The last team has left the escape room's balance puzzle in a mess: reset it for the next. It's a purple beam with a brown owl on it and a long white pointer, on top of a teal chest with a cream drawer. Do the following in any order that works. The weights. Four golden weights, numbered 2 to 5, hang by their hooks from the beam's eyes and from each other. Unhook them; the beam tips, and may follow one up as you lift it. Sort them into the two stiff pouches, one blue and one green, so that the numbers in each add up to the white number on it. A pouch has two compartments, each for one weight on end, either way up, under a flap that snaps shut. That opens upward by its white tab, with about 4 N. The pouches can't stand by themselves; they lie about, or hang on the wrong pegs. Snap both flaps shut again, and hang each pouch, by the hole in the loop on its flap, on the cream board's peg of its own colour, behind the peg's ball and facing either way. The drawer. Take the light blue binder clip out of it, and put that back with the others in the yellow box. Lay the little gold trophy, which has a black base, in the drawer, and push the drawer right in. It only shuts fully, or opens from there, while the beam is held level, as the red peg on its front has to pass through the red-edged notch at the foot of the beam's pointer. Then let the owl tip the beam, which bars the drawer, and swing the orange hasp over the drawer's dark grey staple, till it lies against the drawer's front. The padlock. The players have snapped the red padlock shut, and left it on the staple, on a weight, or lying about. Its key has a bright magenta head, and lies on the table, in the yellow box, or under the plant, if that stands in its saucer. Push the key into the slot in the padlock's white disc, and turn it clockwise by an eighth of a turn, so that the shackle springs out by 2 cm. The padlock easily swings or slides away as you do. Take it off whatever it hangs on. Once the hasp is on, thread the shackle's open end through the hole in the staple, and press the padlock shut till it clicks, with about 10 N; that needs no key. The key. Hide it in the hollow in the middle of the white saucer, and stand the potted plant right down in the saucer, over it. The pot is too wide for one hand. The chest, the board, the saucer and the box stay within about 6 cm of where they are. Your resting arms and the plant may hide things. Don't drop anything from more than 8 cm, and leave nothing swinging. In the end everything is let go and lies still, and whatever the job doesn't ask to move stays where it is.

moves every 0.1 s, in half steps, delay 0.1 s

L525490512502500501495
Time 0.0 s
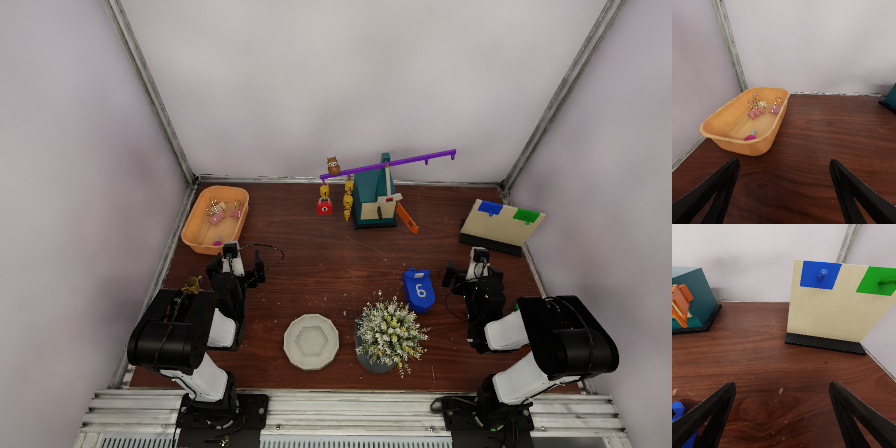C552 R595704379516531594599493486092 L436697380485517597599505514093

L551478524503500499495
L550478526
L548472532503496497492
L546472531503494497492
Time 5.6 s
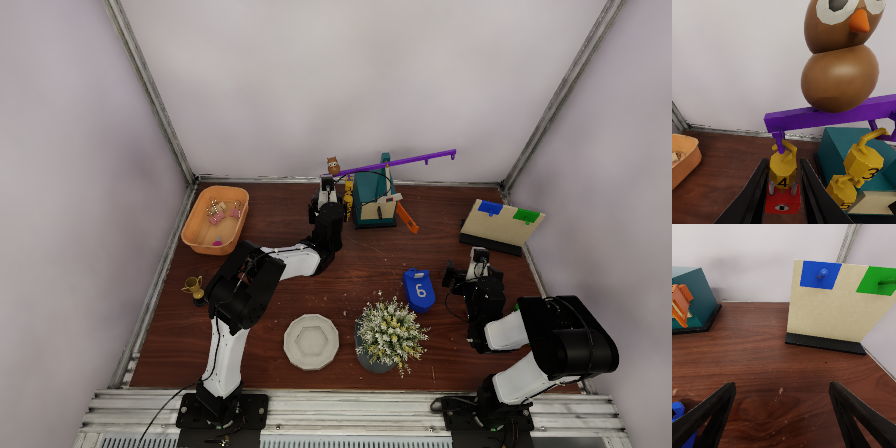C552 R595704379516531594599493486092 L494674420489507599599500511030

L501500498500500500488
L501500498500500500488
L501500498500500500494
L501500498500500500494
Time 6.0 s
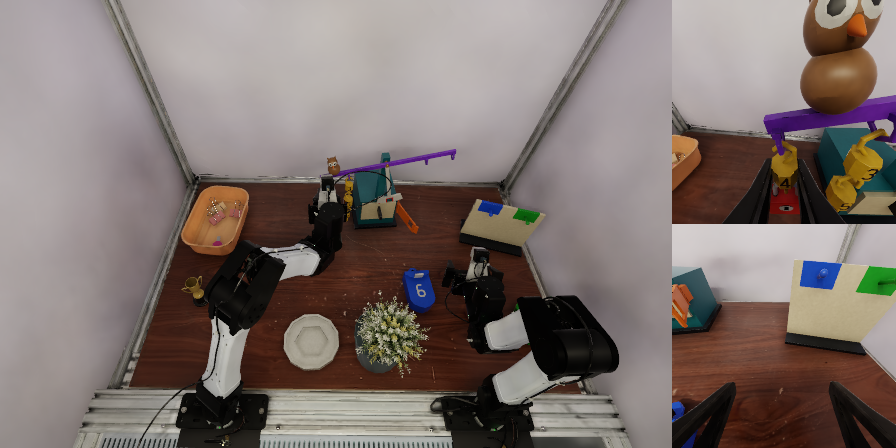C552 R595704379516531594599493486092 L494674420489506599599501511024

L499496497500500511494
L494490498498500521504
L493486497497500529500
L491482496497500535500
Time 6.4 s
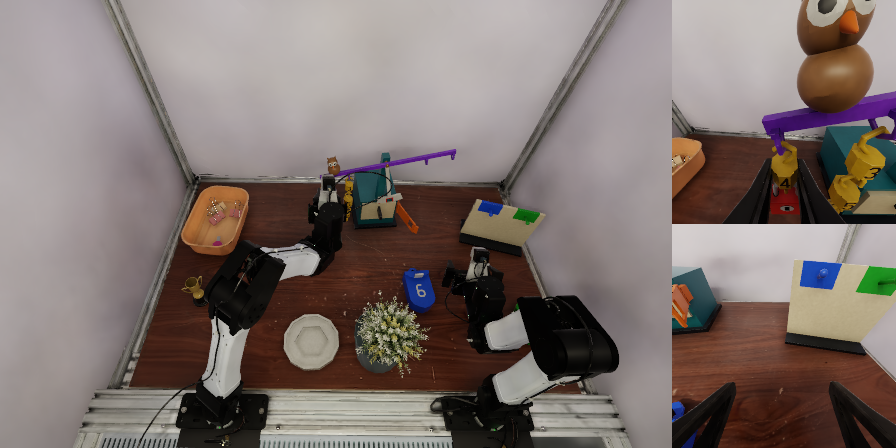C552 R595704379516531594599493486092 L494674420488506599599506512024

L493482497498502527500
L494482498498502516500
L497482497499502508500
L499482497
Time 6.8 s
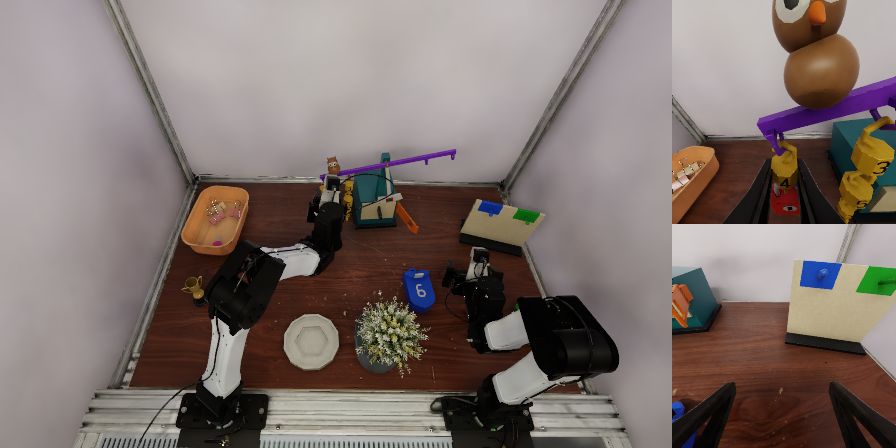C552 R595704379516531594599493486092 L493674420486506599598518512024

L499482497
L499482497
L499482497
L499484497
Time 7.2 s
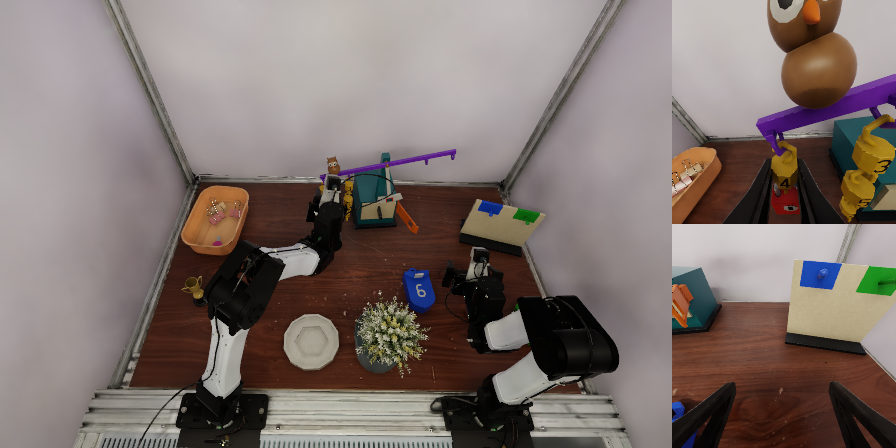C552 R595704379516531594599493486092 L493674420487507599597520512024

L501484498
L501484498
L500484500
L500484500505500498500
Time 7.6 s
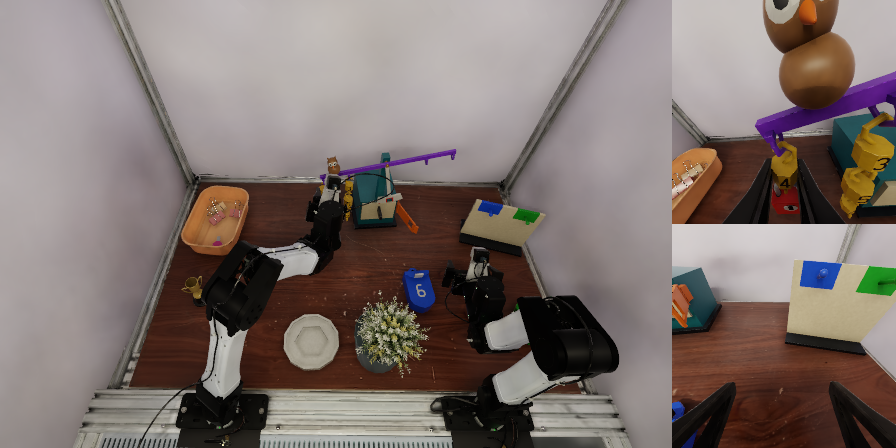C552 R595704379516531594599493486092 L493674420488508599597521510024

L498486499
L498486499
L496488499506498496500
L496488499504498495500
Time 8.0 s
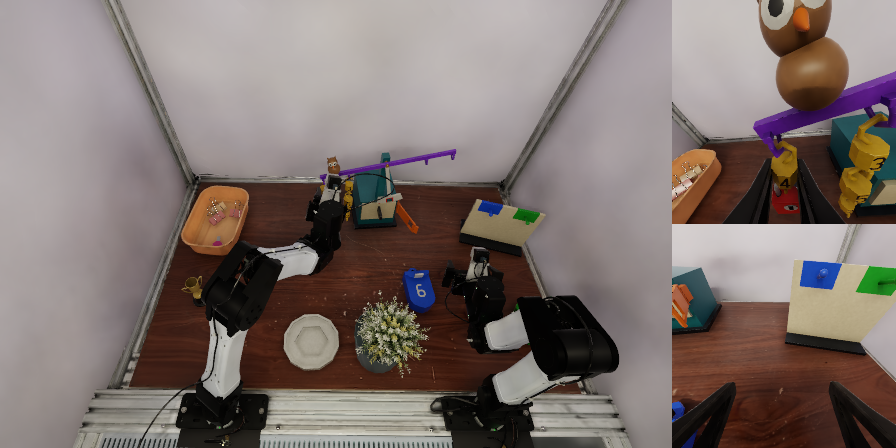C552 R595704379516531594599493486092 L493674420488508599597521510024

L496488499
L496490499
L498494499
hold
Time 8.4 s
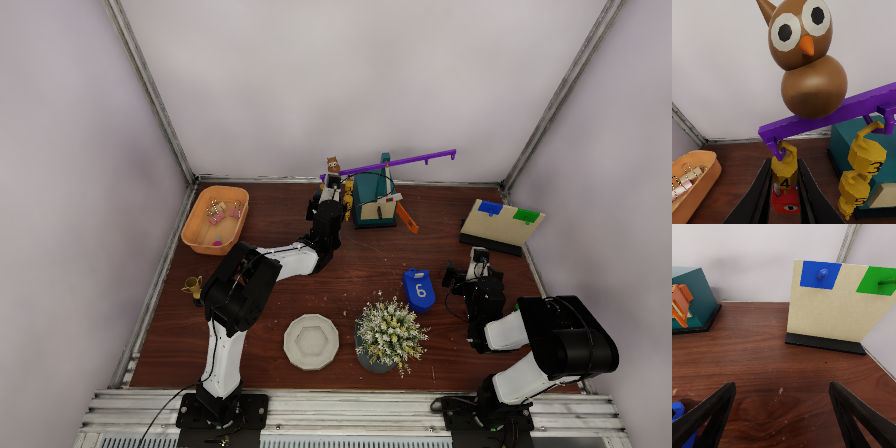C552 R595704379516531594599493486092 L493672420489507599597520510024

hold
hold
hold
hold
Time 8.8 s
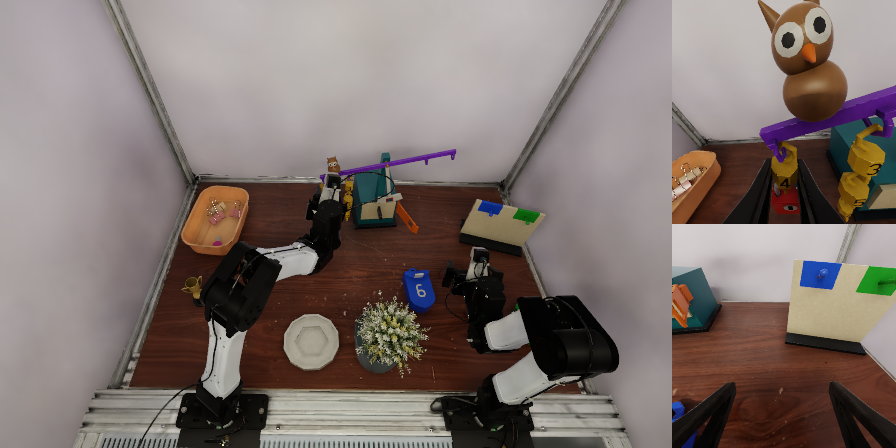C552 R595704379516531594599493486092 L493672420489506599598520510024

hold
L506504500
L512506503
L516506502
L519506506
L526506506
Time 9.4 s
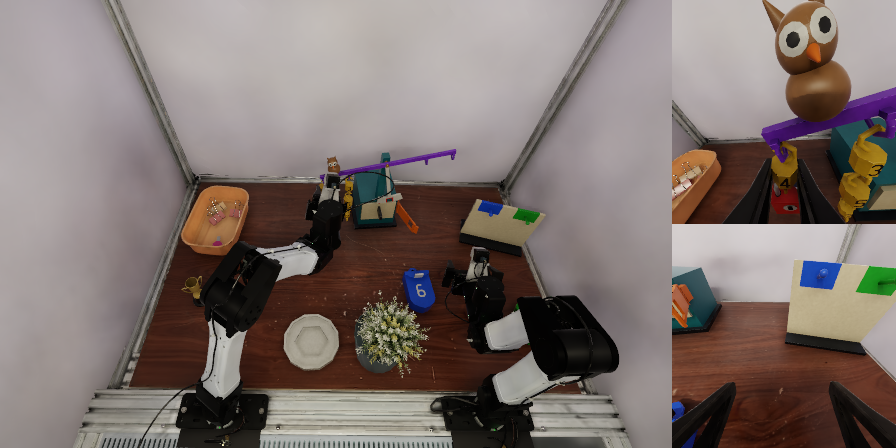C552 R595704379516531594599493486092 L493672420488506599598519511024

L531508508
L529512507
L524512510
L518514509
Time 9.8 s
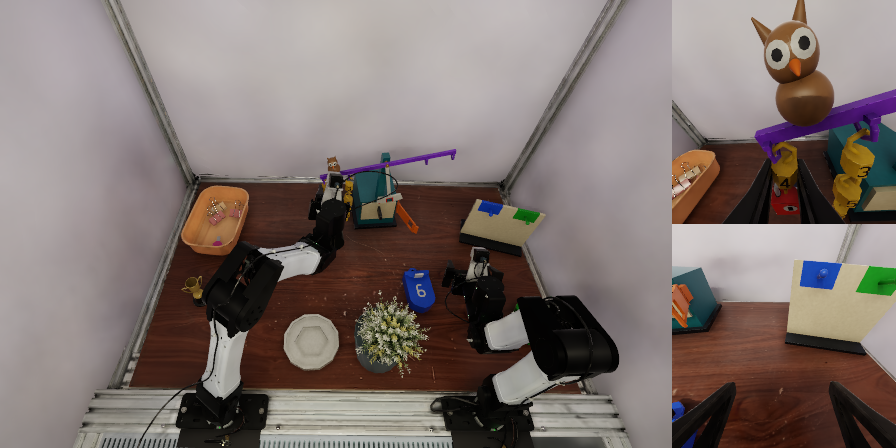C552 R595704379516531594599493486092 L495671419488506599598518511024

L515514510
L515514510
L516514509
L512514507
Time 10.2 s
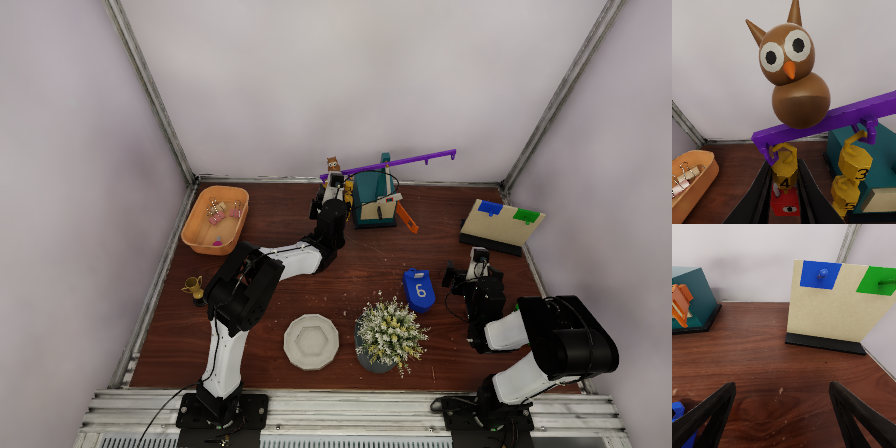C552 R595704379516531594599493486092 L496671420487505599598518511024

L508514501
L504512501
L500508500
L500504500
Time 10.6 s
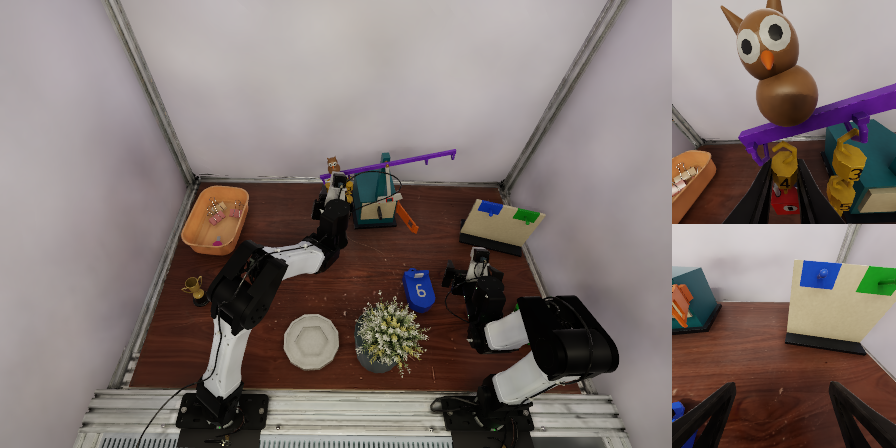C552 R595704379516531594599493486092 L497672420488506599598519511024

hold
hold
hold
hold
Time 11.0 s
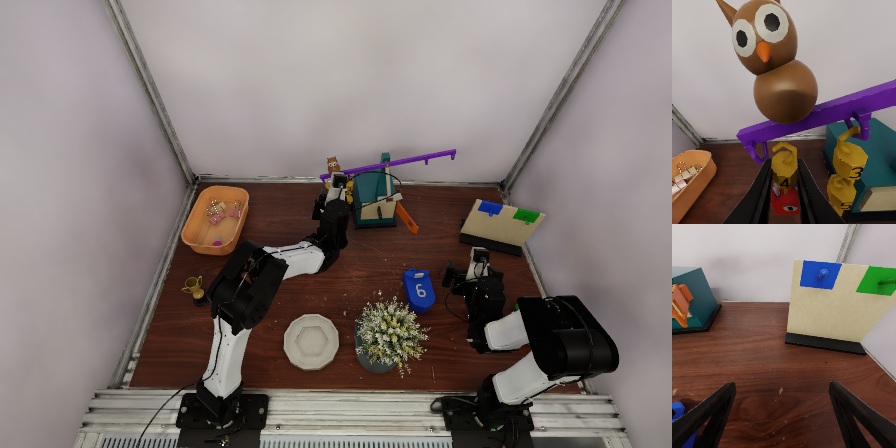C552 R595704379516531594599493486092 L497673420488506599598519511024

hold
L505504472499500502490
L510510442
L510514433
L495504421487506501490
L475480421480510496490
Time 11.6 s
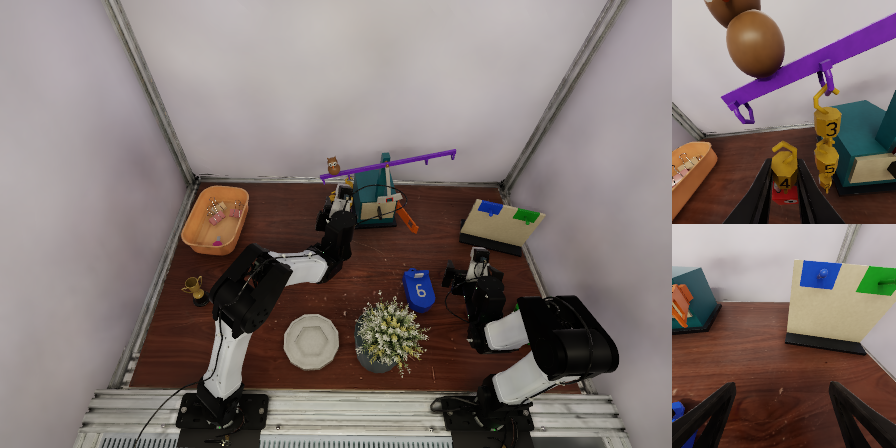C552 R595704379516531594599493486092 L501681412490512599597525507024

L462468418470512494490
L463476421463516496490
L468508423454520503490
L471544422445522508490
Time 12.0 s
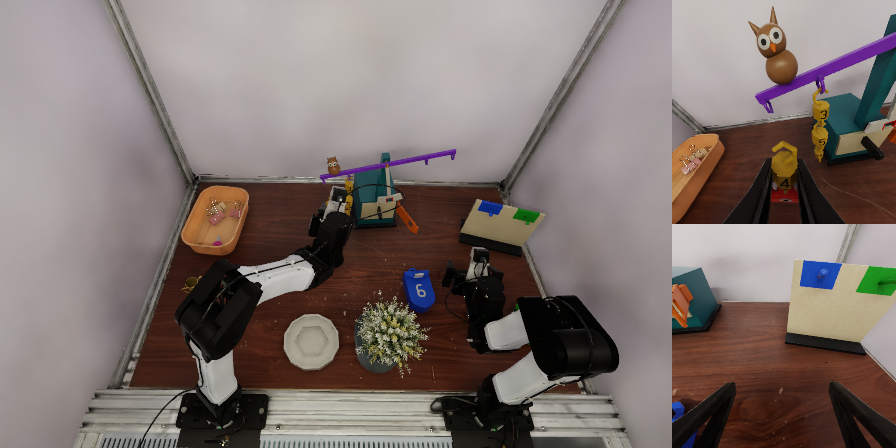C552 R595704379516531594599493486092 L497672402496522598598521499024

L473566422438522514490
L472568424437522513490
L477560428438520514490
L485540434442518511490
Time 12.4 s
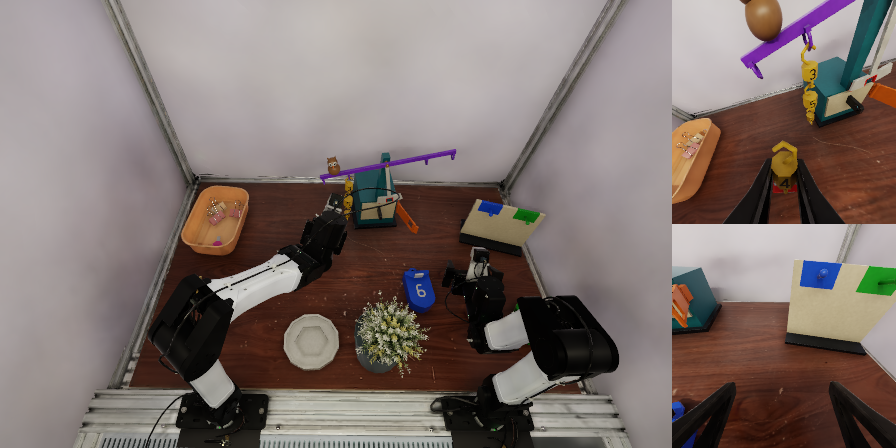C552 R595704379516531594599493486092 L495678392505547588595524482024

L494526439447518509490
L494522439449518510490
L493532437445518513490
L489542435443518514490
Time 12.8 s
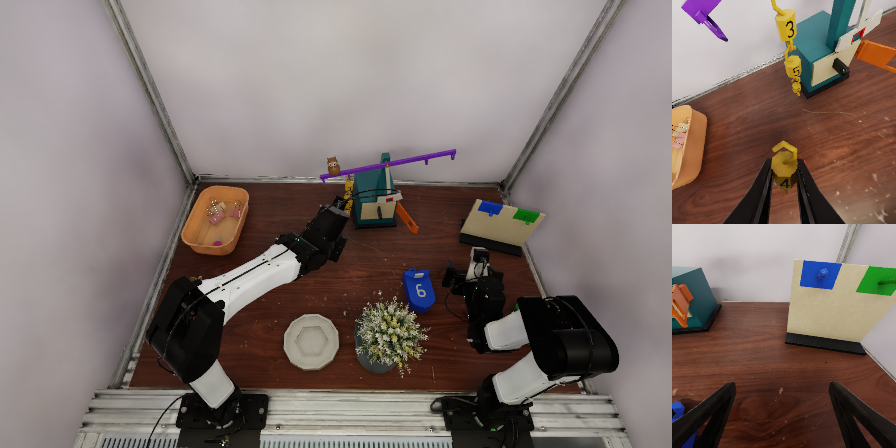C552 R595704379516531594599493486092 L497681385510567574592523467024

L492554432441518518490
L493566426439518519490
L497570417439520519490
L502568408439520519490
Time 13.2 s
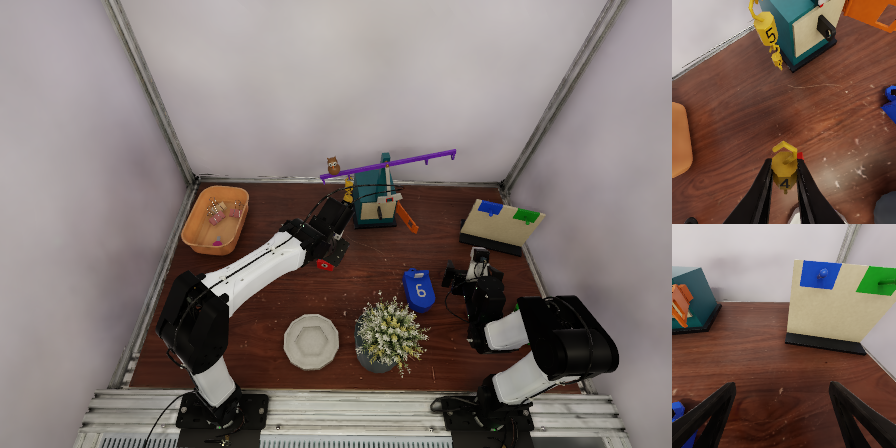C552 R595704379516531594599493486092 L499685378512583555587518454024

L505564407444520516490
L507556412449518514490
L504548420456516513490
L497536436465512512490
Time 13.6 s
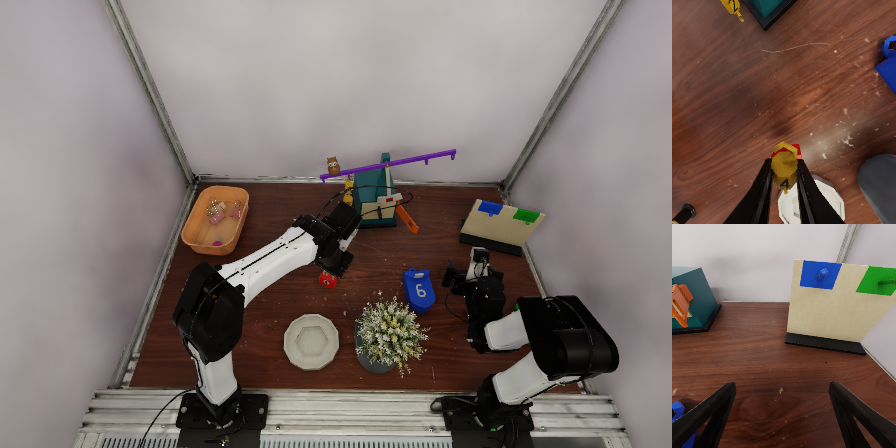C552 R595704379516531594599493486092 L501693369510594534582511444024

L494530444470510510490
L492526450472510510490
L491524451473508509490
L492524456475508509490
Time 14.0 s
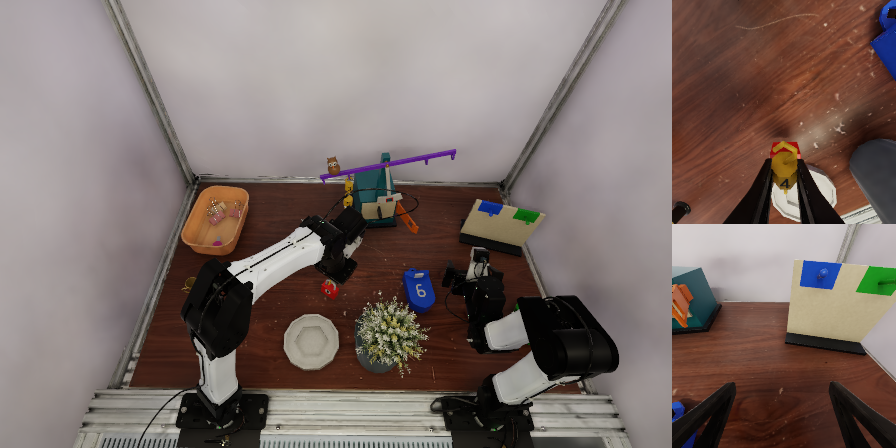C552 R595704379516531594599493486092 L503697364510597524580507440024

L490522455477508510490
L490522455477508510490
L490520455477508510490
L488520459479506509490
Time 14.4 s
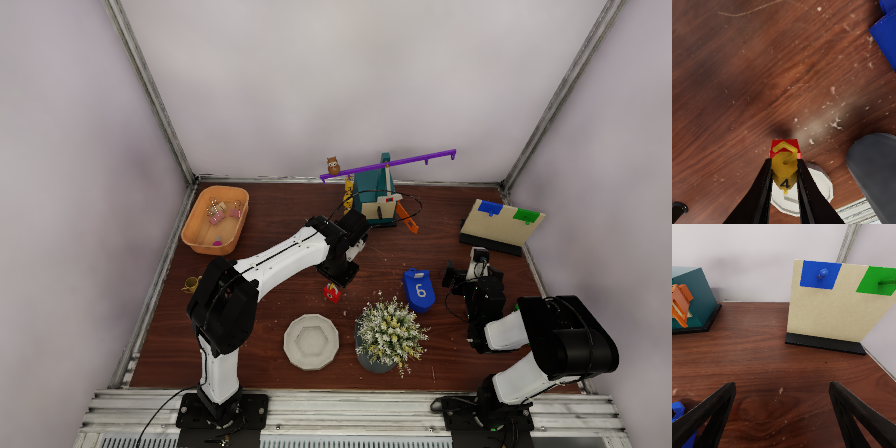C552 R595704379516531594599493486092 L504698362509598519578505438024

L485516462482506508490
L484512465484504509490
L480512468484504509490
L480512468484504509490
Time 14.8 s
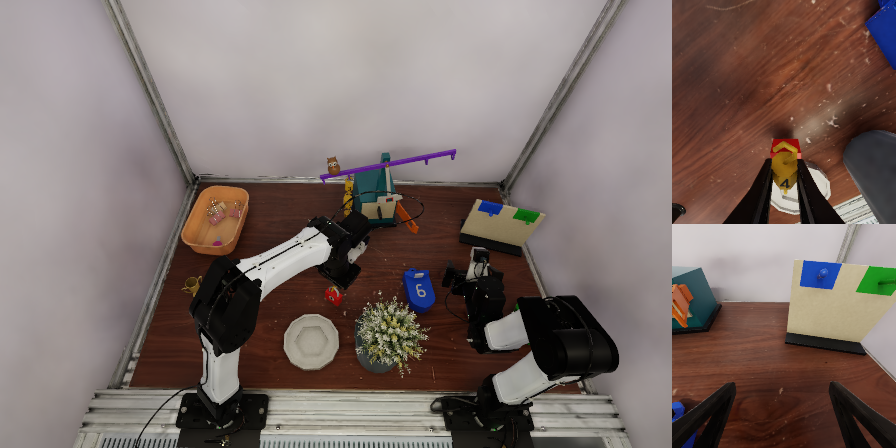C552 R595704379516531594599493486092 L505699361509598517577503437024

L481512471486504507490
L481512471486502507490
L483510474488502508490
L485510479489502506490
L489508485493500506490
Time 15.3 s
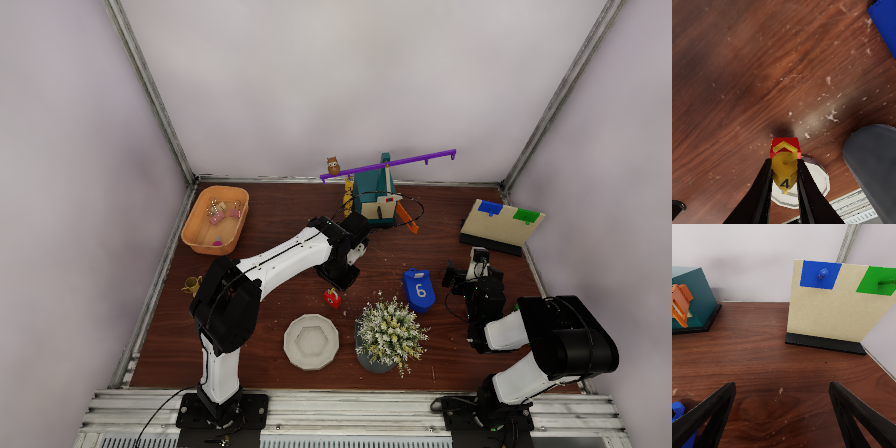C552 R595704379516531594599493486092 L504700359508599513577502436024

L493506491
L497504497
L498504499
L498504499
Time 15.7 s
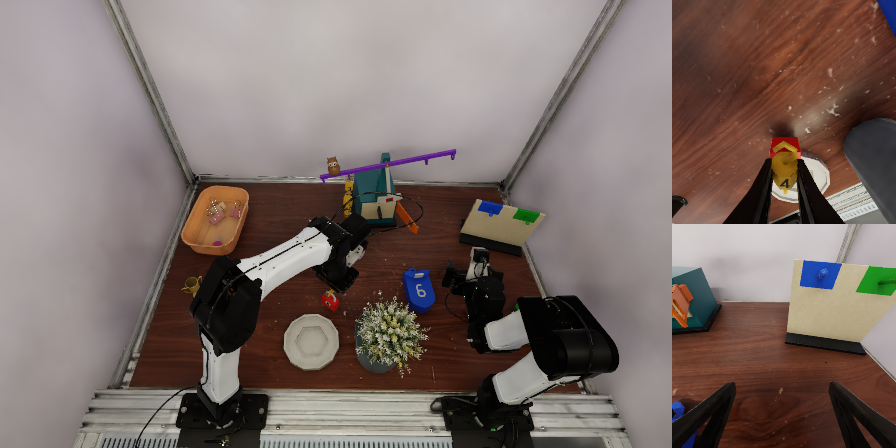C552 R595704379516531594599493486092 L503700357506599510576502436024

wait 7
L506512507
L512524513
L521530523498500499490
L528526533497500501490
L535516542497500501490
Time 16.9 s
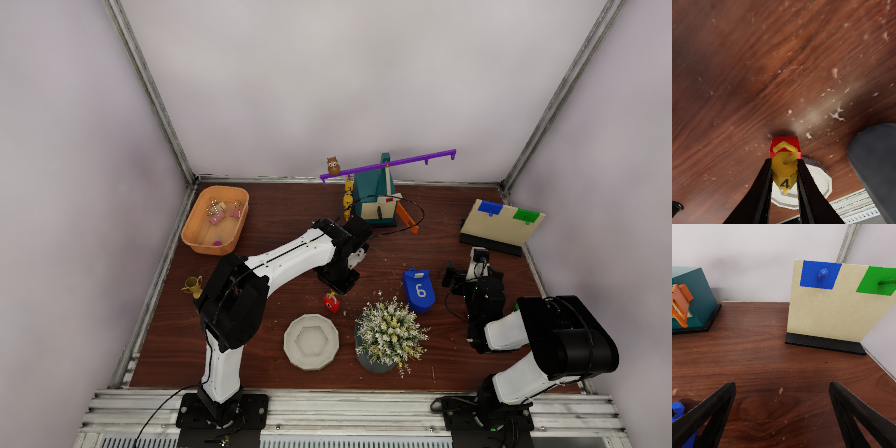C552 R595704379516531594599493486092 L504705358504600508577502436023

L540504550497500501490
L535508546495500502490
L526518538491500507490
L519524529488500508490
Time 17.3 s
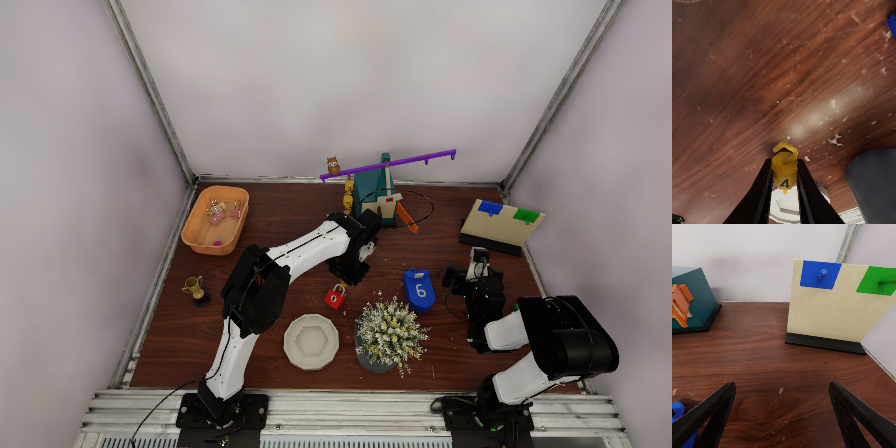C552 R595704379516531594599493486092 L511708366503600508576502436023

L517524526488500508490
L515524521489502506490
L512520518491502507490
L504514510491502505490
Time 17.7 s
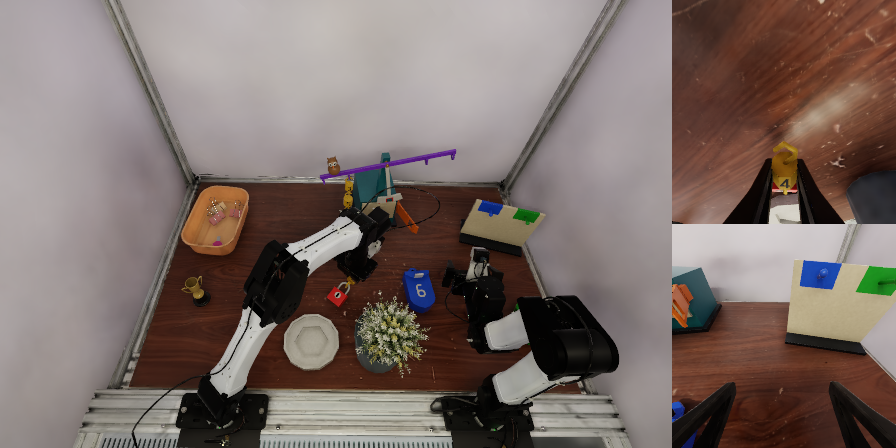C552 R595704379516531594599493486092 L515714371499600503576503435023

L503510508491500505490
L500508506494500504490
L501508507494500504490
L499508504495500502490
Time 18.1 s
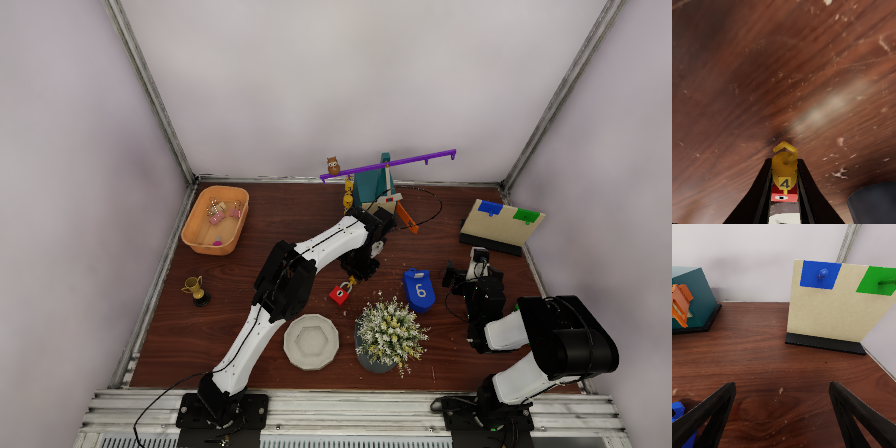C552 R595704379516531594599493486092 L517716372497600501576503435023

L498508506495500502490
L499510504495500502490
L500512504494502504490
L499508504495502502490
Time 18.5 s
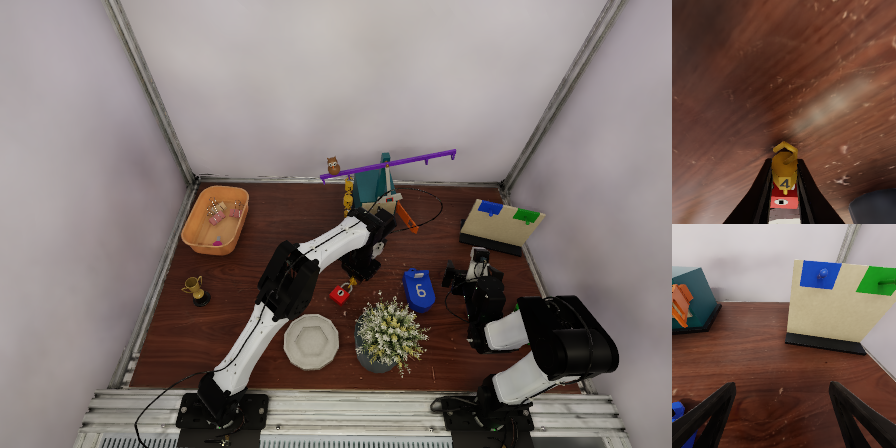C552 R595704379516531594599493486092 L517719373496600499576503435023

L497502503
L494498500
L494498500
L494498500
L496498500
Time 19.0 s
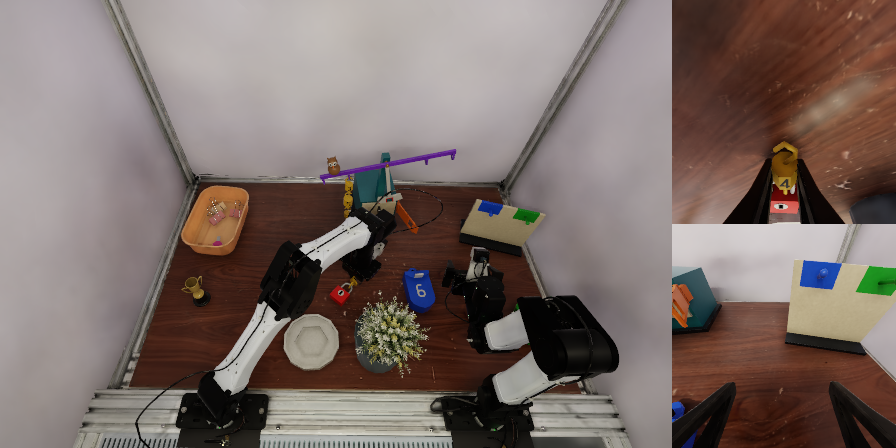C552 R595704379516531594599493486092 L518720373495600499576503435023

L495500502
L495502502
L495502502
hold
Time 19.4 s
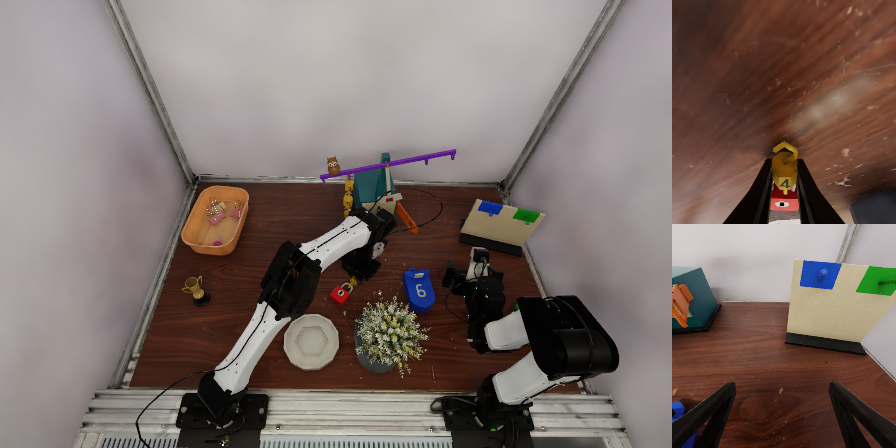C552 R595704379516531594599493486092 L517719373495600498576502435023

hold
hold
hold
L500500500500500500521
L500500500500500500521
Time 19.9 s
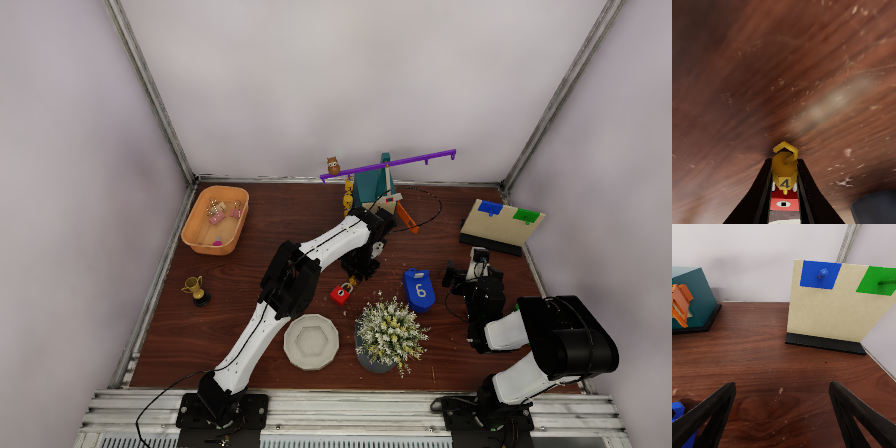C552 R595704379516531594599493486092 L517719373495600497576502435026

L500500500500500500514
hold
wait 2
L499464497
L497428497499500502500
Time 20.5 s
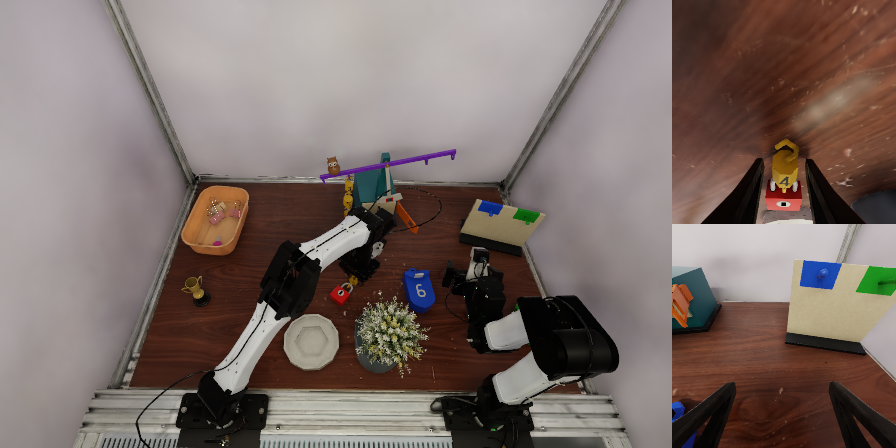C552 R595704379516531594599493486092 L517719373495600497576502435043

L475420481500504511500
L450434463499508523500
L425458444496510533500
L412456456502508529500
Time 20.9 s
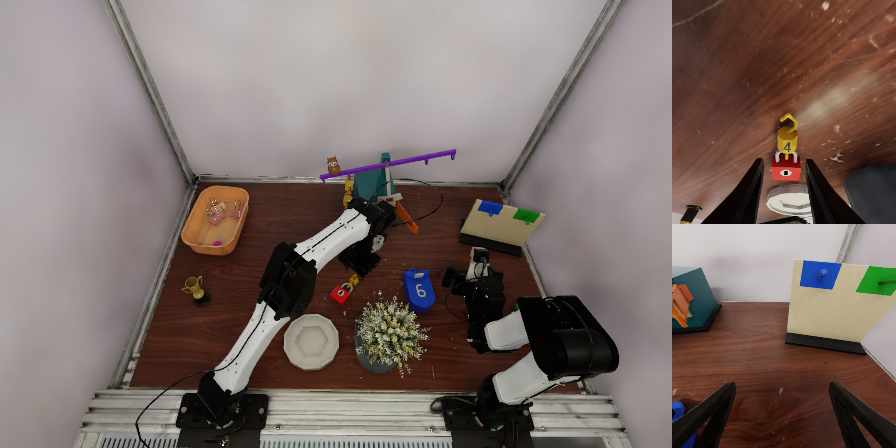C552 R595704379516531594599493486092 L512711371488599495575506434043

L408448476509506521500
L405448490514504514500
L436458505514502508500
L435470523517496500495
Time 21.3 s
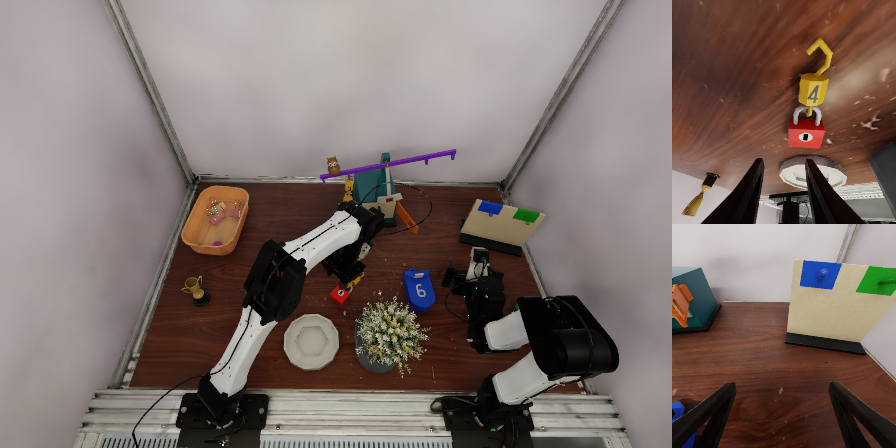C552 R595704379516531594599493486092 L501707365479598495572512432043

L433478534519492495495
L417478536519488495500
L438472536520490493500
L445472541523490492500
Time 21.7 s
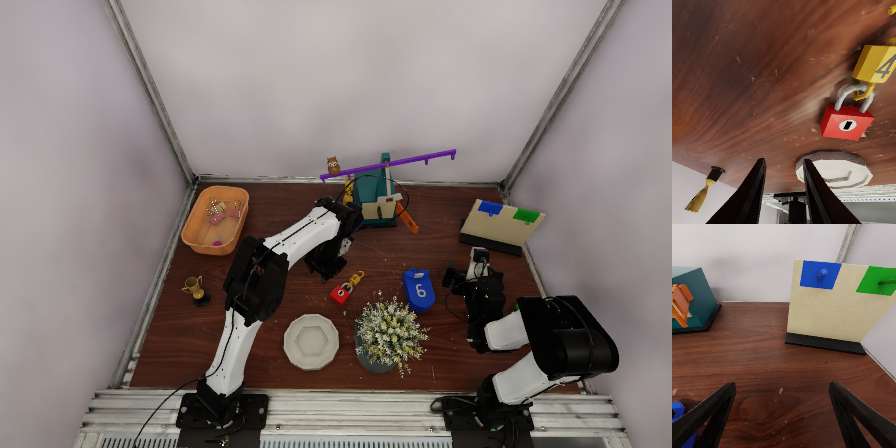C552 R595704379516531594599493486092 L489706368479598496576514437039

L441478539522490489500
L429480538522488489500
L443478535519490490500
L446476539522490489500
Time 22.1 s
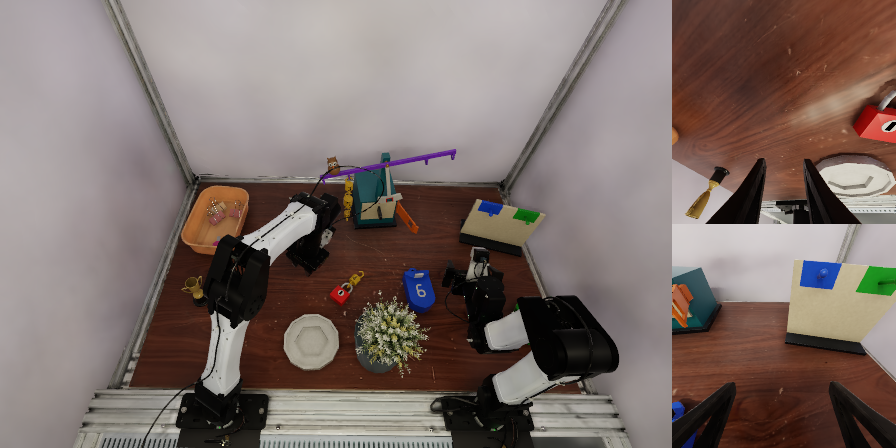C552 R595704379516531594599493486092 L476705374483599501583515445039

L446478539520490488500
L433480538520488488500
L446480532517490490500
L445478534519490490494
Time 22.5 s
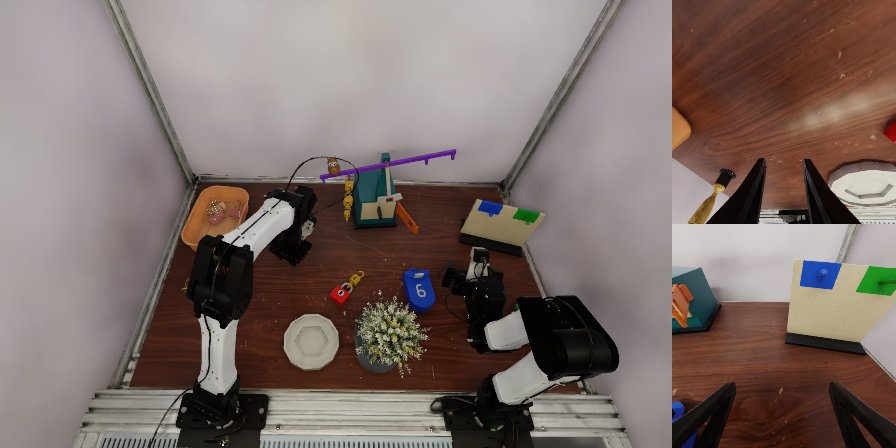C552 R595704379516531594599493486092 L467704379487599505586514452039

L445478534520492488494
L435478539520490487500
L449478531519490490500
L447476535520490488500
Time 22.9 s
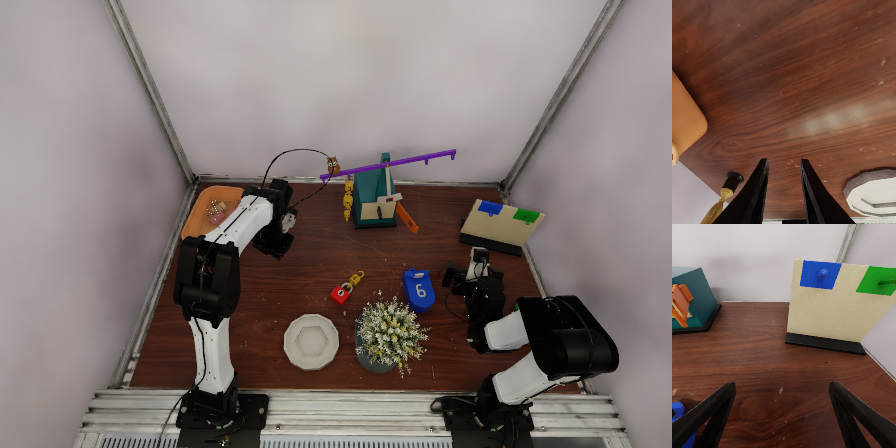C552 R595704379516531594599493486092 L456703384490599509590513459033

L447478535520490488500
L437476539520488487500
L446476532519490490500
L448476533519490490500
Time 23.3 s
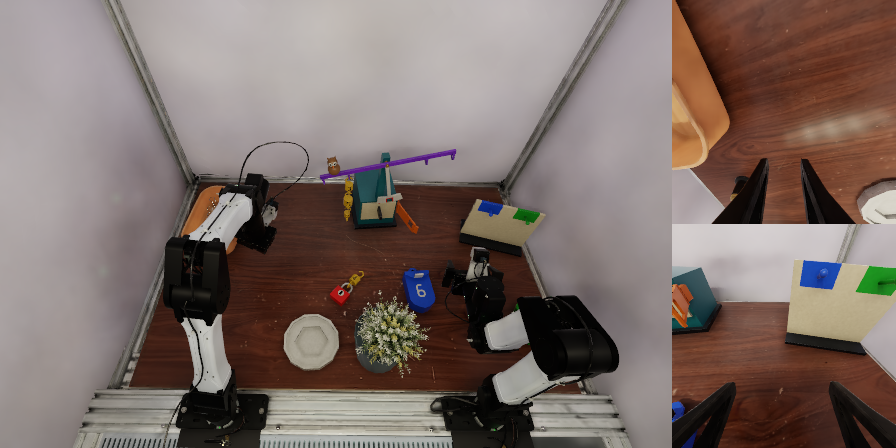C552 R595704379516531594599493486092 L445703388494599513594510467033

L448474538522492489500
L437472546522490487500
L450474540521490491500
L447476546521490491495
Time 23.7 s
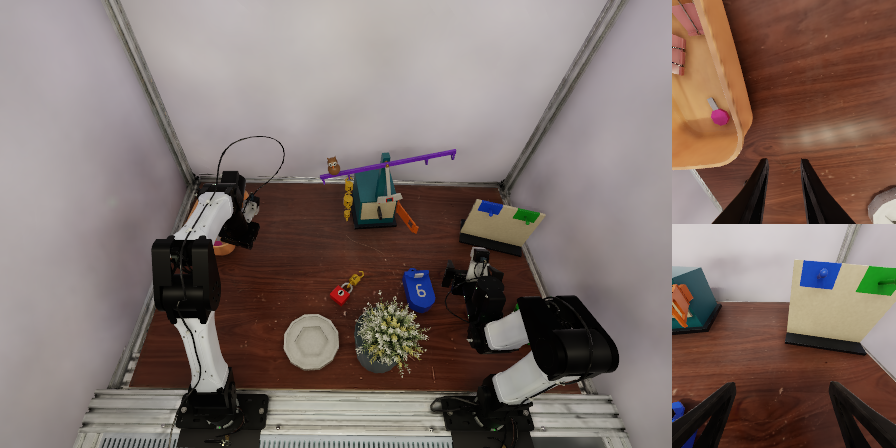C552 R595704379516531594599493486092 L435702391497599517597507475033

L448484550519490490495
L437488557519488490500
L447492548516490493500
L449504546509492495500
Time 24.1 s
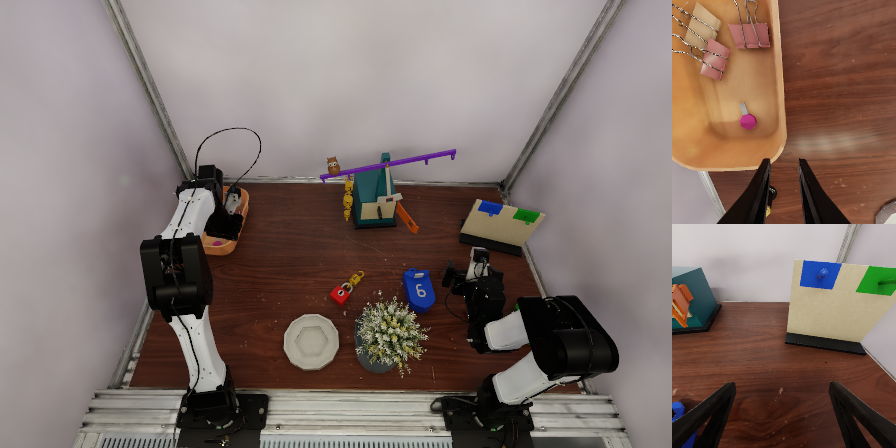C552 R595704379516531594599493486092 L425700397500597523598504483029

L455512549504494495500
L453518554502492494500
L457518539500492496500
L467520528497494497500
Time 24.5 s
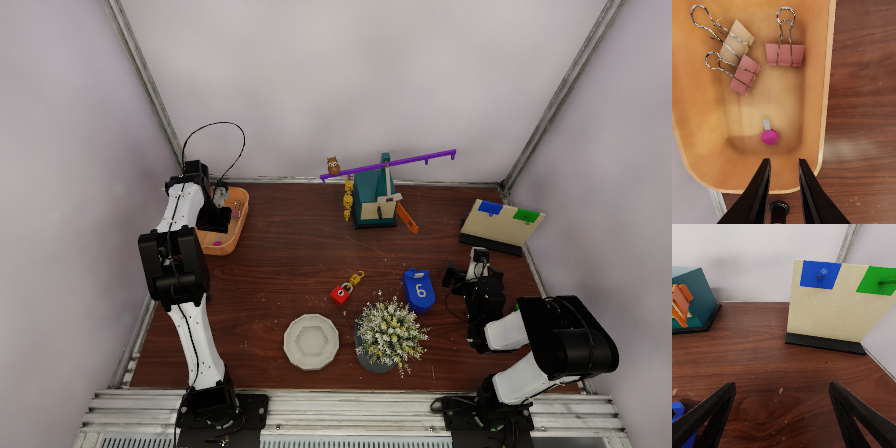C552 R595704379516531594599493486092 L416703405501597524599502488029

L482518523494498498500
L491520522494500500500
L493520519494500500500
L493516512493500501500
